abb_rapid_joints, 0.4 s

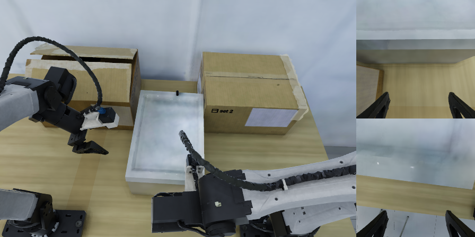R joints 95 80 58 -64 18 90, 31 -62 124, 30 10 -95, 8 -99 -8, 79. L joints -8 78 48 -55 41 81, 209 167 123, -2 -66 -75, -100 3 -1, 81. Camera -116 -4 720, 56 -4 -83, 1 -100 6
T_ROB_R: MoveAbsJ [94.6,80.2,58.4,-63.6,17.9,90.1], vmax, fine, tool0;
T_ROB_R: g_MoveTo 79.1;
T_ROB_L: MoveAbsJ [-8.4,77.7,48.4,-54.7,40.6,81.3], vmax, fine, tool0;
T_ROB_L: g_MoveTo 81.2;

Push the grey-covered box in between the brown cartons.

T_ROB_R: MoveAbsJ [98.5,96.1,62.8,-54.8,35.0,102.7], vmax, fine, tool0;
T_ROB_R: g_MoveTo 79.9;
T_ROB_L: g_MoveTo 80.2;
